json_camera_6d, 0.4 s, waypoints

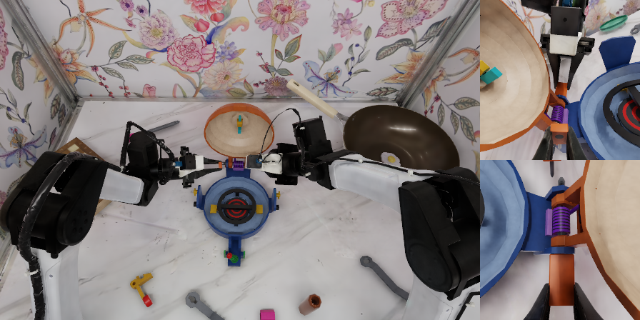R 71 14 773, -57 4 82, 4 -100 7, 24. L -61 15 736, 98 -6 20, 9 99 -12, 15. Camera 696, 1 -58 -81
{"right": {"position": [0.071, 0.014, 0.773], "rotation": [-0.818, -0.079, -0.569, 0.045, -0.996, 0.074], "gripper": 0.024}, "left": {"position": [-0.061, 0.015, 0.736], "rotation": [0.185, -0.140, -0.973, 0.090, 0.988, -0.125], "gripper": 0.015}}

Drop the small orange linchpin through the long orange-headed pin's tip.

{"right": {"position": [0.071, 0.014, 0.773], "rotation": [-0.826, -0.079, -0.558, 0.046, -0.996, 0.074], "gripper": 0.000}, "left": {"position": [-0.058, 0.007, 0.736], "rotation": [0.194, -0.123, -0.973, 0.097, 0.990, -0.106], "gripper": 0.000}}
